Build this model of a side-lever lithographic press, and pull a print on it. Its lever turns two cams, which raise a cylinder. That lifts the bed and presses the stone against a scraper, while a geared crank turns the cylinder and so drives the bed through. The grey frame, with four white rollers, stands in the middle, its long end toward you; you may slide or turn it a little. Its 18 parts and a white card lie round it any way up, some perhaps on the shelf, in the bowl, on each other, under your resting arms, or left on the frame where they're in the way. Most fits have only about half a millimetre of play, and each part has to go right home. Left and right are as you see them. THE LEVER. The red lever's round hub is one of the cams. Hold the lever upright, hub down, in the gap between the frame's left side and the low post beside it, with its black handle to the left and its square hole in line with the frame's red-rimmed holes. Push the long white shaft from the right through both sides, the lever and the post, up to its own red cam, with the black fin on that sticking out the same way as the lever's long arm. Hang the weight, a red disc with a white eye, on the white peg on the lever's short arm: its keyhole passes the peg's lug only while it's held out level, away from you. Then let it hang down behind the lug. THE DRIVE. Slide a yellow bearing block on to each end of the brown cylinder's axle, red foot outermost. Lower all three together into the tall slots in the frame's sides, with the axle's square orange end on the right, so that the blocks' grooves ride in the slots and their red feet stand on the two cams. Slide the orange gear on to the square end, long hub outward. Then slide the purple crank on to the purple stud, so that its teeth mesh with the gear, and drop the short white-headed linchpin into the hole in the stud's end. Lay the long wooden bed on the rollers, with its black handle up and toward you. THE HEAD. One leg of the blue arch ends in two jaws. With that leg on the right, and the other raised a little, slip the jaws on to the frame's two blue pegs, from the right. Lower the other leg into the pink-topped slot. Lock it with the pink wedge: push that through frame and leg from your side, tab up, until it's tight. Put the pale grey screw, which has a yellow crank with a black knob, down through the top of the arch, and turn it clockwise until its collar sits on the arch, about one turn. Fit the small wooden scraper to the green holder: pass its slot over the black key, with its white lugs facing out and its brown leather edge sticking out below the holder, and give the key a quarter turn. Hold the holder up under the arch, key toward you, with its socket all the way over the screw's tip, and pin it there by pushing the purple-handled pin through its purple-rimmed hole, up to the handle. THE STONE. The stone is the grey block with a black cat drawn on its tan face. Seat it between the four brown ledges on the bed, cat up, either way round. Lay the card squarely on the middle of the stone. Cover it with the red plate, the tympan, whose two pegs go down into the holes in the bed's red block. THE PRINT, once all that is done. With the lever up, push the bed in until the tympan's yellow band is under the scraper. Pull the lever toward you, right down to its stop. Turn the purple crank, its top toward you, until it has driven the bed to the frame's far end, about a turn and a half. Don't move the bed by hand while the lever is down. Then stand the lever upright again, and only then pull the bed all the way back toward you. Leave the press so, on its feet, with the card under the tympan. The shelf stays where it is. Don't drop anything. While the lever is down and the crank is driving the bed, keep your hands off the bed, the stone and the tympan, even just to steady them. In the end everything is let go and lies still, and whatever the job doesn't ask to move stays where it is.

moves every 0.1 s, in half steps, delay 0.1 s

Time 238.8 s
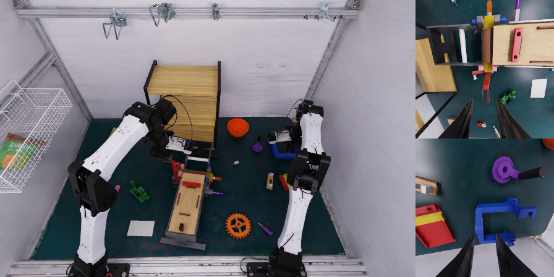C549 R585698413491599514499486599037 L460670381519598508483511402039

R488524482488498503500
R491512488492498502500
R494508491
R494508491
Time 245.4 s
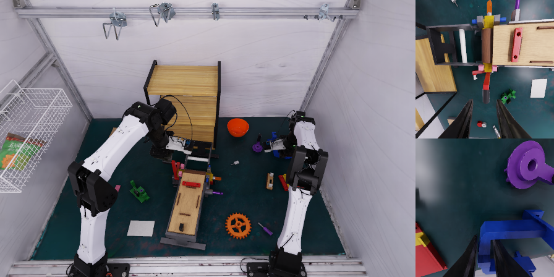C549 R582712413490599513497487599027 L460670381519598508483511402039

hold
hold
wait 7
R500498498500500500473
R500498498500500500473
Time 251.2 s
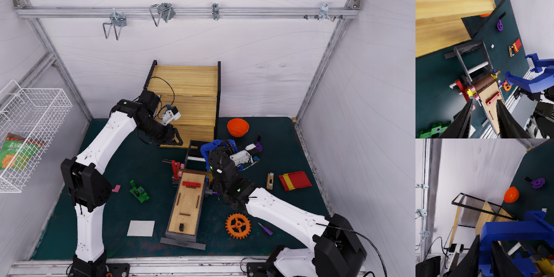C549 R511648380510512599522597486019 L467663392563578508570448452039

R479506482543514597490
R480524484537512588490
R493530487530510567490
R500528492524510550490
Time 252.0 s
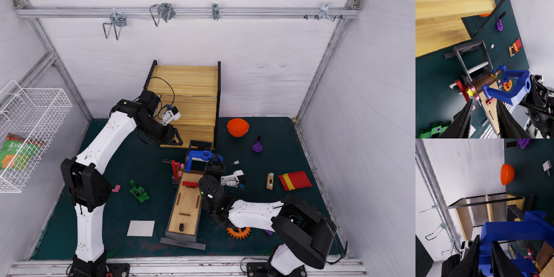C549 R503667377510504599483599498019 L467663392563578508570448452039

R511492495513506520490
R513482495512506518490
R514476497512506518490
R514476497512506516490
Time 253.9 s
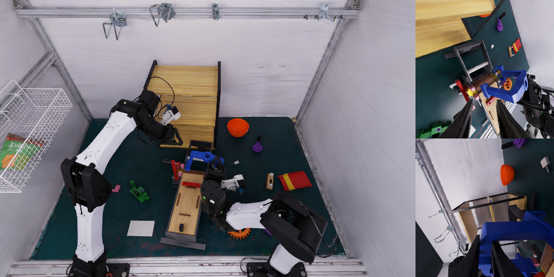C549 R504669376513500599477597503019 L467663392563577508570448452039

R484494504
R491492504
R491492504
R491494504
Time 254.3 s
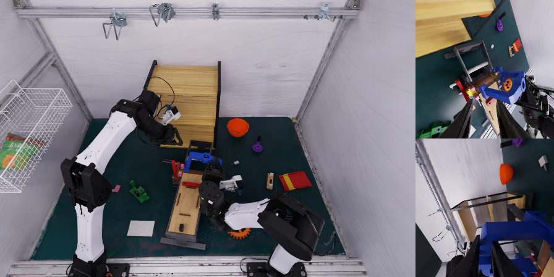C549 R503669376513500599477597503019 L467663392563577508570448452039

R491494504
R493496504
R497500503
hold
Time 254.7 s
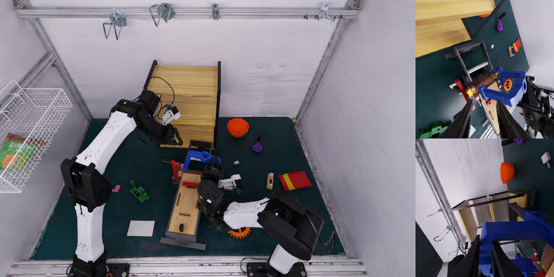C549 R502668377514499599476597504019 L467663392563577508570448452039

hold
hold
hold
hold
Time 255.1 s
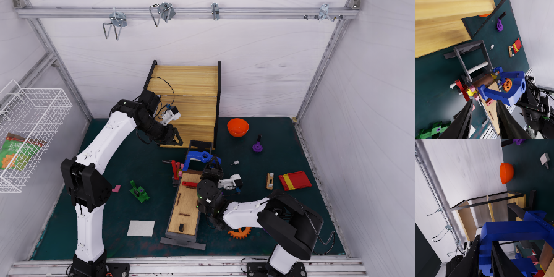C549 R502668377514500599477597503019 L467663392563577508570448452039

hold
R496500499
R491502496
R491502496
R493500497
R495498497
R496496499
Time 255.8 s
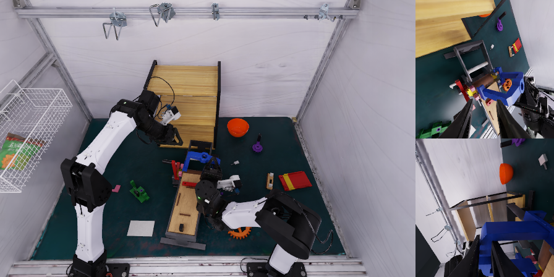C549 R501669377514500599477597503019 L467663392563577508570448452039

R496496499
R496496499
R498496499
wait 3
R494496501
R488494503
R484494502
R482496502
R482500502
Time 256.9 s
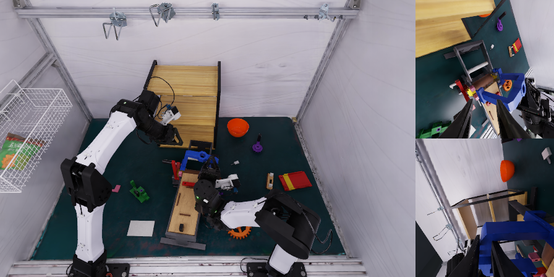C549 R499667377513499599476597504019 L467663392563577508570448452039

R481498505
R486498503
R494500501
hold
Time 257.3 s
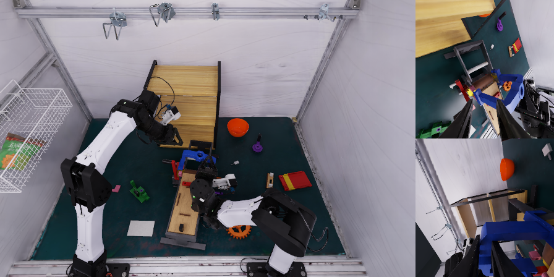C549 R497667377514500599477597504019 L467663392563577508570448452039

R496500501
R494500501
R494500501
R496500501
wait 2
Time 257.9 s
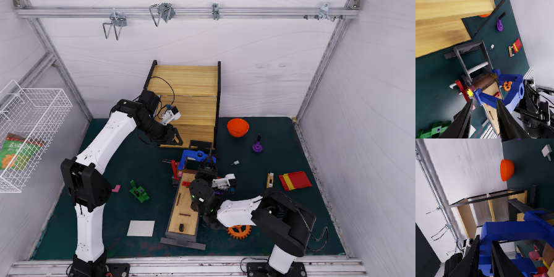C549 R497667377515500599477597504019 L467663392563577508570448452039

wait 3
R494500499499496496490
R490502500500496490490
R488502501499496486490
R486502501498498484490
R488502501498498484490
R488502501499498486490
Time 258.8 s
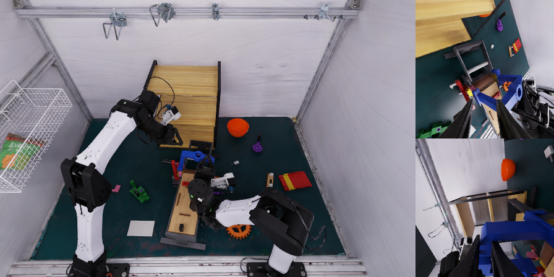C549 R496667377514500599484599503019 L467663392563577508570448452039

R490502500499500486490
R488502501499500486490
R488502501499500486490
R490504500497498486490
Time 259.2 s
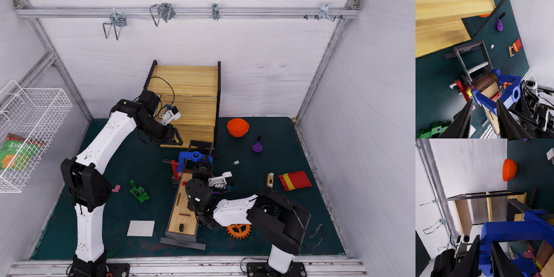C549 R494667378514500599490600502019 L467663392563577508570448452039

R490504500497498486490
R490504500497498486490
R488504501499498486490
R488504501499498486490
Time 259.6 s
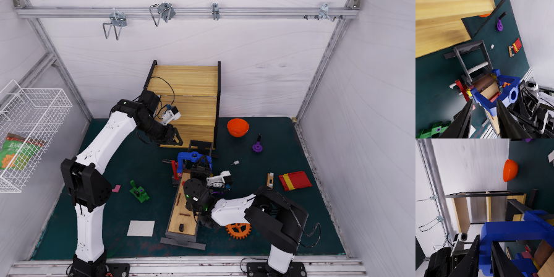C549 R492667378514500599496600501019 L467663392563577508570448452039

R490504500500498490490
R494502499
R494504501
R494504501
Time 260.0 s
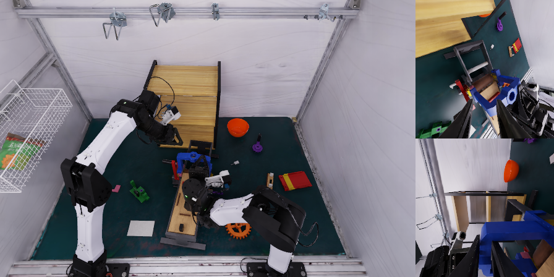C549 R492667378514499599498600501019 L467663392563577508570448452039

R494504501
R494504501
R494504501
R494502501
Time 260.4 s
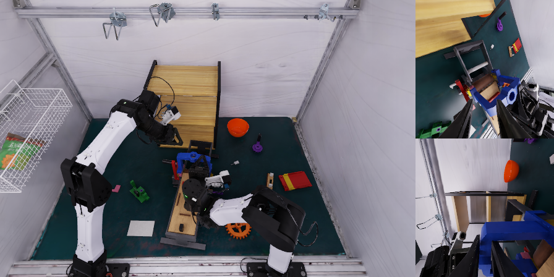C549 R492667378515499599498600501019 L467663392563577508570448452039

R494504501
R496504501
R496502501
R496504501
R496504501
R496502501500498498532
R498500499500498500532
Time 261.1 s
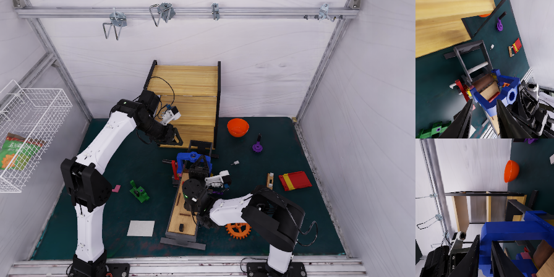C549 R491667378514499599498600501025 L467663392563577508570448452039

R502500500500500502525
R518504496501508504500
R524504496501512504500
R528506495499514504500
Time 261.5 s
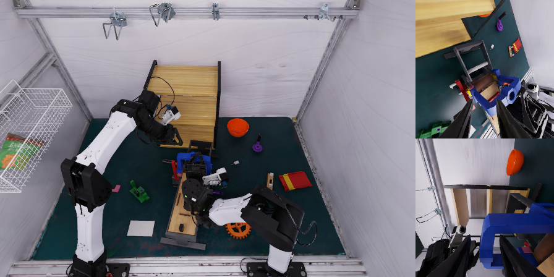C549 R488667379507498600499600502049 L467663392563577508570448452039

R530506495499516504500
R528506495499516504500
R526506496499514502500
R522506497499510502500
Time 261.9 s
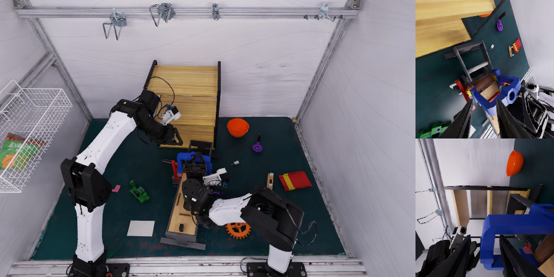C549 R489667378510498599498600502049 L467663392563577508570448452039

R516506496498506500500
R510506498
R506504499
hold
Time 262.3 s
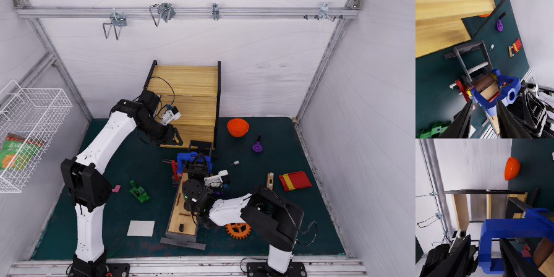C549 R491668378513499599498600501049 L467663392563577508570448452039

hold
hold
R500496500
R500494500
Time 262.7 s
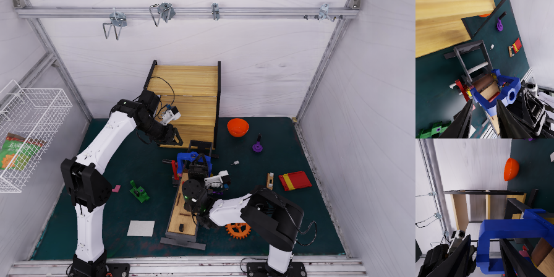C549 R491668378513499599498600501049 L467663392563577508570448452039

R500494500
R500494500
R500496500
hold
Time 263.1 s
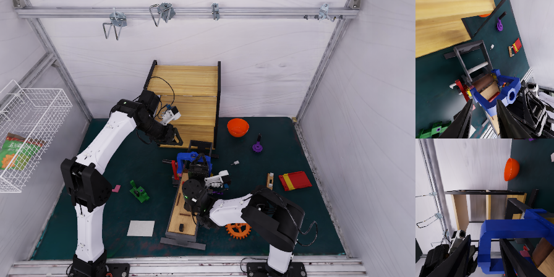C549 R491668378513499599498600501049 L467663392563577508570448452039

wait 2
R503498485500504502500 L474506496489478507492
R507498468500508502500 L447510494478458511492
R500498459500506502500 L414518483467436516495
R496500458500502502500 L390508477465422519500
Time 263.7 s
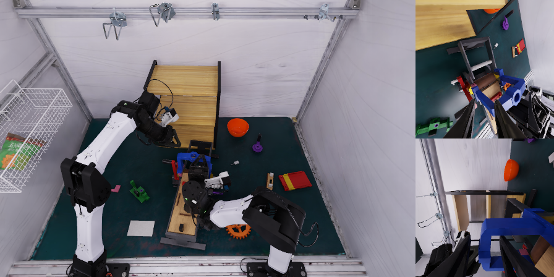C549 R491667374513499599498600501049 L459668391556582508581448473032

R500500473 L373506468466412520500
R503500487 L367510466466406522500
R505498495 L362528465466402522500
R503498497 L360542465466398522500
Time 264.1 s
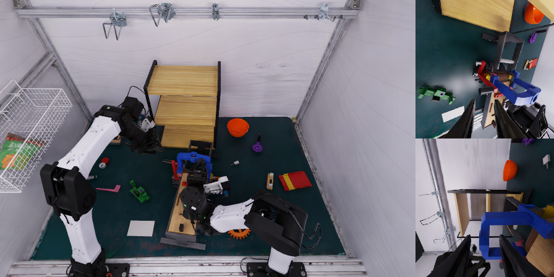C549 R491668371513499599499600501049 L441671386543589514588455514032

R501498498 L360552465466398522500
R501498498 L361554467470398521500
L361558467473398523500
L358564464475396524500
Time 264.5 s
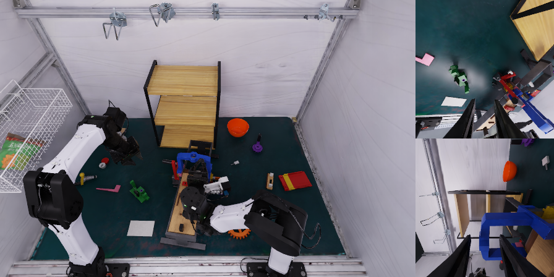C549 R491668371514499599498600501049 L420681381526596513573472563032

L360570463477400526500
L364576462479402525500
L379572465481414525500
L393568466483426523500
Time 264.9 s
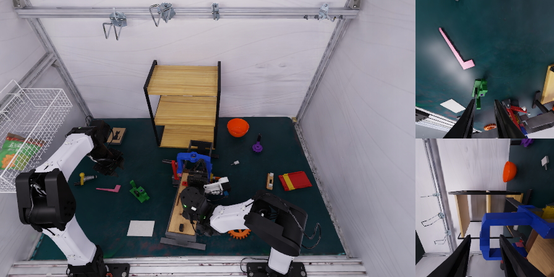C549 R491667371514499599497600502049 L397695375509599508533490594032

L419554470488444517500
L438552472487456513500
L463544474488474509500
L482540476489486507500
